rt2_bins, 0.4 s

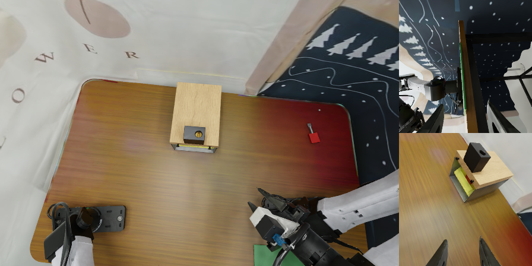R 48 -146 163, 67 51 -53, 73 -58 37, 35. L -263 -143 2, 40 -91 -8, 0 8 -100, 50. Camera 85 -3 609, 27 -3 -96, -4 -100 2

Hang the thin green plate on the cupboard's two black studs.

0 134 127 130 131 124 125 162 128 128 128 128 128 128 115
